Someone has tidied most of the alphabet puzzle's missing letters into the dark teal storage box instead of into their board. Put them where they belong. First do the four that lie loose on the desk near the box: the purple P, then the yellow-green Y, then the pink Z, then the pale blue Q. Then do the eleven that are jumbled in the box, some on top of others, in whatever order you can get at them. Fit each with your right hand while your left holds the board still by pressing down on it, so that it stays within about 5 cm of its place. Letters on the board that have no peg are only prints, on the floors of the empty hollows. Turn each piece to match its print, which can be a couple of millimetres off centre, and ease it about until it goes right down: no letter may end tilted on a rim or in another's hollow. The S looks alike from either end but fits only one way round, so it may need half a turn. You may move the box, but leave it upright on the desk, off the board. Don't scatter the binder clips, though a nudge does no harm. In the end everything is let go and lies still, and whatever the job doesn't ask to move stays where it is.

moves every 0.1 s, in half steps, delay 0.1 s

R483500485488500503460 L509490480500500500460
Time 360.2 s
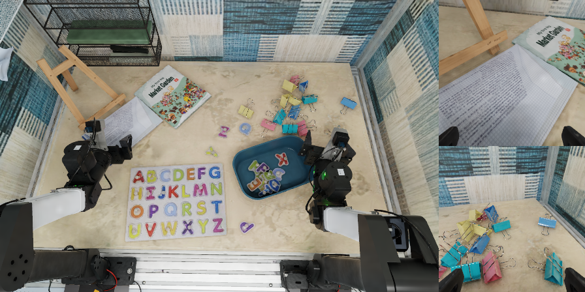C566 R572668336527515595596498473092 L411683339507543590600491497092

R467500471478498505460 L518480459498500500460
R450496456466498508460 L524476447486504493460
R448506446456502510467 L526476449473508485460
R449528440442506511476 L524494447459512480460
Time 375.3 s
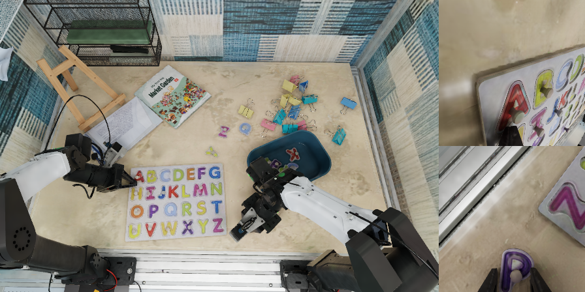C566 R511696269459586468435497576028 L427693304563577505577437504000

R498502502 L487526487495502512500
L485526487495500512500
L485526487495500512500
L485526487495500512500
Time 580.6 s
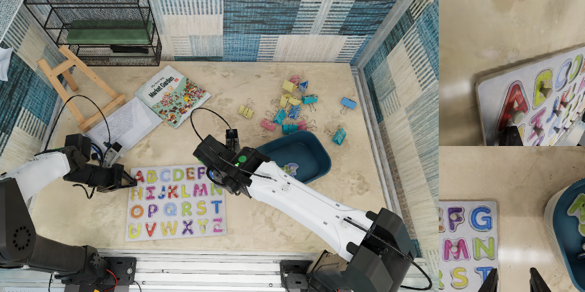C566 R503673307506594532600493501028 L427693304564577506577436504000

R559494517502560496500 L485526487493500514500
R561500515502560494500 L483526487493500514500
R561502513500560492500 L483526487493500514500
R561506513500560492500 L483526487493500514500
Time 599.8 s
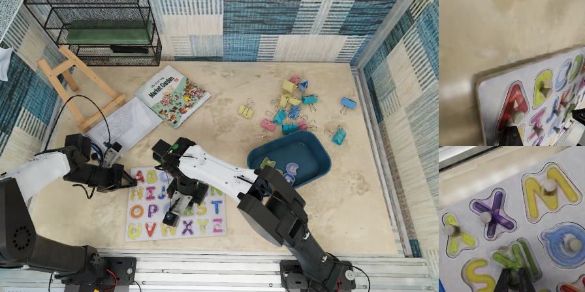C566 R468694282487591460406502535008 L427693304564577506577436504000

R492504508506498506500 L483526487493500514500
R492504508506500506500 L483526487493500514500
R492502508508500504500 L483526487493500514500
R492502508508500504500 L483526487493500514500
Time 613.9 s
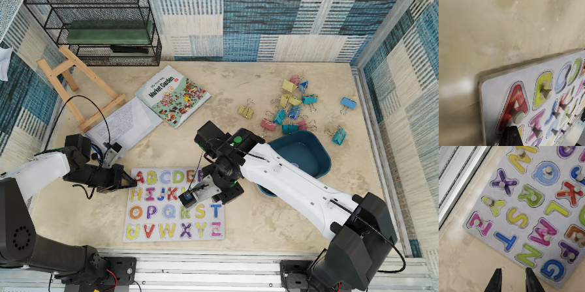C566 R488671287466592480447499585020 L427693304564577505576436505000

R556490544510554504500 L484526491495500514500
R558490543510554502500 L484526491495500514500
R558492543510554502500 L484526491495500514500
R558492543508554502500 L484526491495500514500
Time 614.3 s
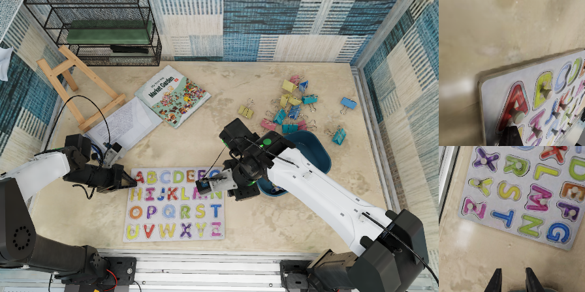C566 R498670291464593491472499596020 L427693304564577505576436505000

R560492543508556502500 L484526491495500514500
R560492543508554502500 L484526491495500514500
R562492541510554500500 L484526491495500514500
R562492541510554500500 L484526491495500514500
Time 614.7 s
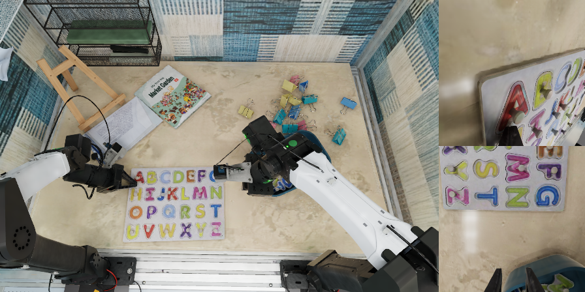C566 R509670296465594501500498600020 L427693304564577505576436505000

R564494541508554500500 L484526491495500514500
R564494543508554500500 L484526491495500514500
R564494543508554500500 L484526491495500514500
R564494541508554500500 L484526491495500514500
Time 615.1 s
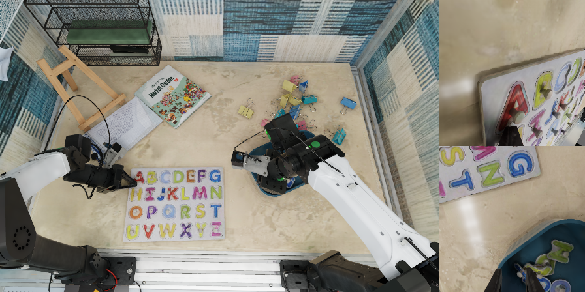C566 R520670301469595510527498596020 L427693304564577505576436505000

R566492541508554498500 L484526491495500514500
R566492543508554498500 L484526491495500514500
R568494543508554498500 L484526491495500514500
R568496541508554498500 L484526491495500514500
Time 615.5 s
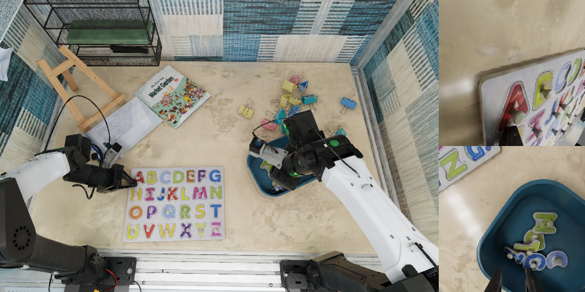C566 R530670306476596517552498585020 L427693304564577505576436505000

R568498541508554498500 L484526491495500514500
R568502541510552498500 L484526491495500514500
R564506541510550498500 L484526491495500514500
R556510538508544498500 L484526491495500514500
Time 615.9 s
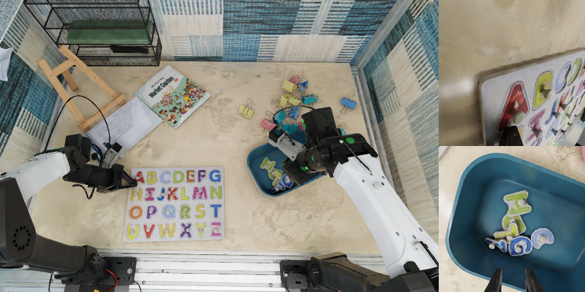C566 R541671310483596522573497568020 L427693304564577505576436505000

R546510536508538498500 L484526491495500514500
R529508531508526498500 L484526491495500514500
R521516525508522498500 L484526491495500514500
R517520521508518500500 L484526491495500514500
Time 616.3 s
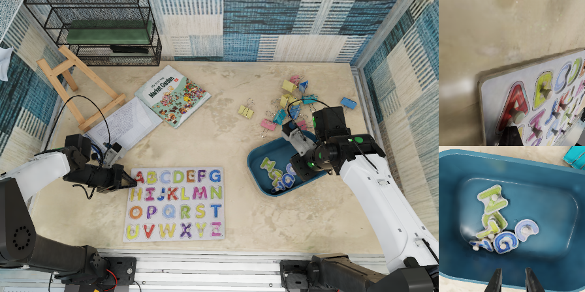C566 R547673313489596524584496554020 L427693304564577505576436505000

R517522521508518500500 L484526491495500514500
R517520525508518500500 L484526491495500514500
R515516527508516498500 L484526491495500514500
R515518525508516498500 L484526491495500514500
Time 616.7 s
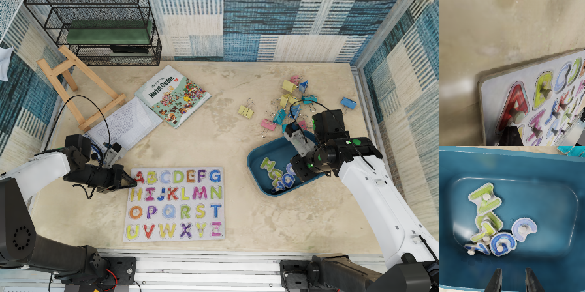C566 R549676313491597524588496548020 L427693304564577505576436505000

R515518523508516498500 L484526491495500514500
R513514521508512498500 L484526491495500514500
R511508522508510500500 L484526491495500514500
R509504522508506500500 L484526491495500514500
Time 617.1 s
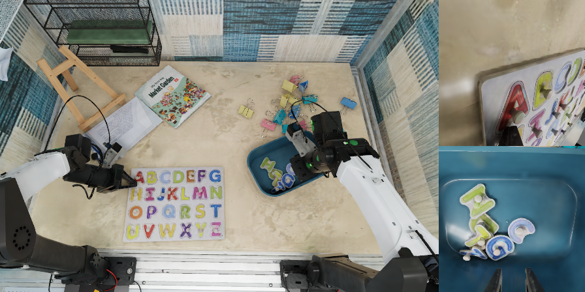C566 R550678314493597525590496543020 L427693304564577505576436505000

R509502520508504500500 L484526491495500514500
R507502518508504500500 L484526491495500514500
R507502518508502500500 L484526491495500514500
R505502516506502500500 L484526491495500514500
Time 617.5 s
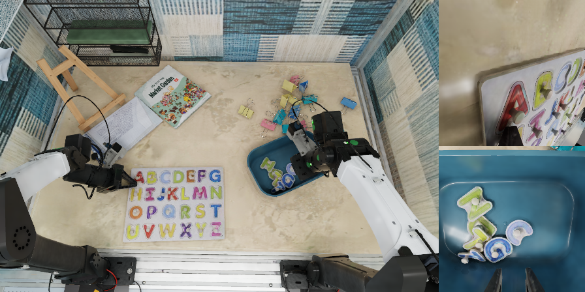C566 R550678315493596526591495541020 L427693304564577505576436505000

R504502510 L484526491495500514500
R502500506 L484526491495500514500
L484526491495500514500
L484526491495500514500
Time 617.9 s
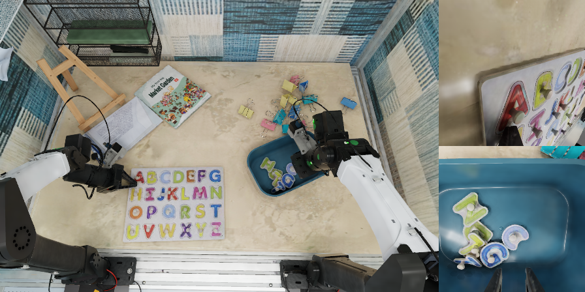C566 R551678317493596528591494541020 L427693304564577505576436505000

L484526491495500514500
L484526491495500514500
L484526491495500514500
R498524502502508494505 L484526491495500514500
R498548506504514490505 L484526491495500514500
R498546506504514490500 L484526491495500514500
R497542514506516492500 L482526491495500514500
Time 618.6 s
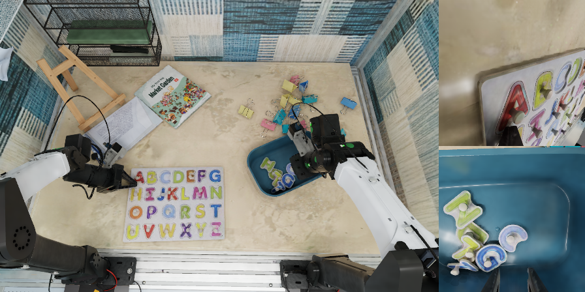C566 R552683316497596527592492537024 L427693304564577505576436505000

R497532522510516492500 L484526491495500514500
R497534522510516492500 L484526491495500514500
R497528516508514494500 L484526491495500514500
R499522516508510496500 L484526491495500514500
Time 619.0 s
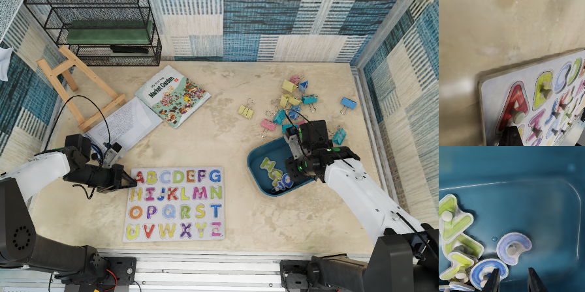C566 R551690317503596528594488531024 L427693304564577505576436505000

R499518514508506498500 L484526491495500514500
R497518512506502498500 L484526491495500514500
R494518510 L484526491495500514500
R494514510 L484526491495500514500
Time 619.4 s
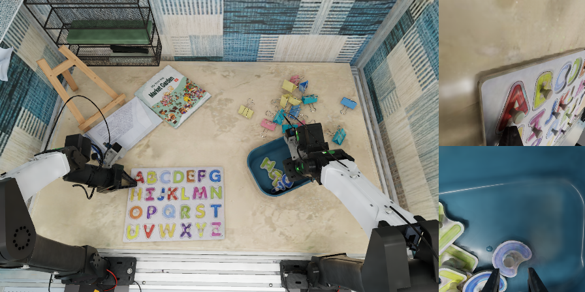C566 R552693318505595530595486528024 L427693304564577505576436505000

R494514508 L484526491495500514500
R496514506 L484526491495500514500
R496514504 L484526491495500514500
R496508504 L484526491495500514500
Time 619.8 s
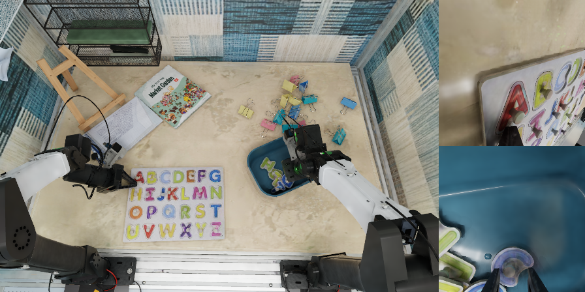C566 R552695318505595531595486528024 L427693304564577505576436505000

R496504504 L484526491495500514500
R496500504 L484526491495500514500
R496502502 L484526491495500514500
R496502502 L484526491495500514500
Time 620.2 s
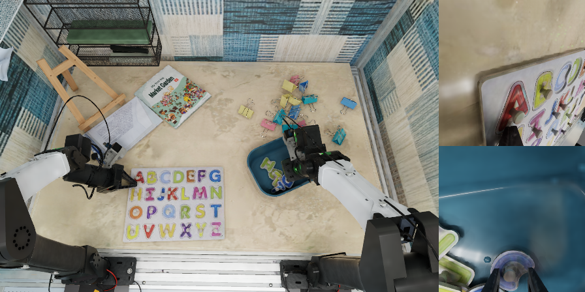C566 R552696319505595531595485528024 L427693304564577505576436505000

R496502500 L484526491495500514500
L484526491495500514500
L484526491495500514500
L484526491495500514500
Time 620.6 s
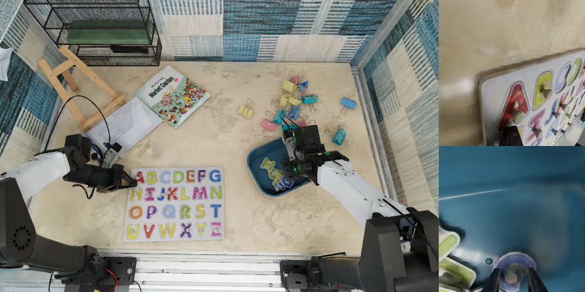C566 R551696319506595531595485528024 L427693304564577505576436505000

L484526491495500514500
L484526491495500514500
L484526491495500514500
L484526491495500514500
R500500500500500500494 L484526491495500514500
R500500500500500500494 L484526491495500514500
R500500500500500500488 L484526491495500514500
R500500500500500500490 L484526491495500514500
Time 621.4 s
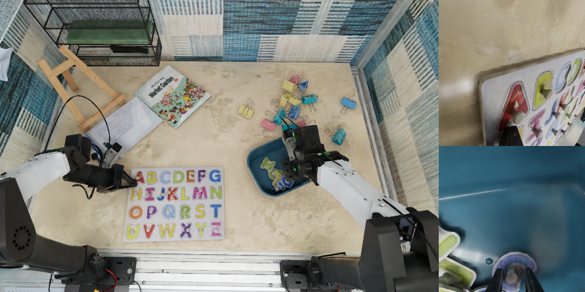C566 R551696319506595531595485528017 L427693304564577505576436505000

R500500500500500500492 L484526491495500514500
R500500500500500500494 L484526491495500514500
R500500500500500500495 L484526491495500514500
R500500500500500500495 L482526491495500514500
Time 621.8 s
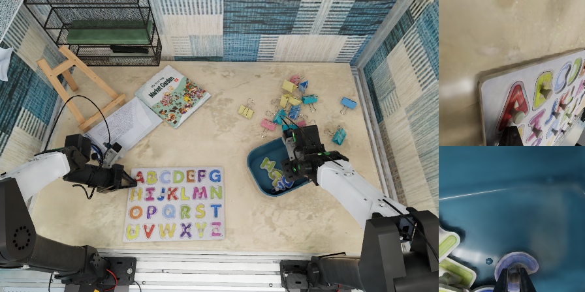C566 R551696319506595531595485528009 L427693304564577505576436505000

R500500500500500500495 L484526491495500514500
R500490500500500500504 L484526491495500514500
R500480498 L484526491495500514500
R500450494 L484526491495500514500
R500420492 L484526491495500514500
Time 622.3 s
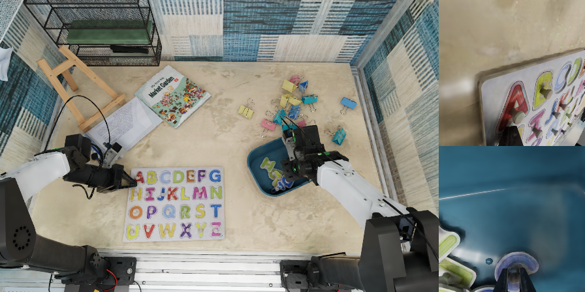C566 R551696319506595531595485528009 L427693304564577505576436505000

R498392494 L484526491495500514500
R500382496 L484526491495500514500
R501418488 L484526491495500514500
R503456482 L484526491495500514500
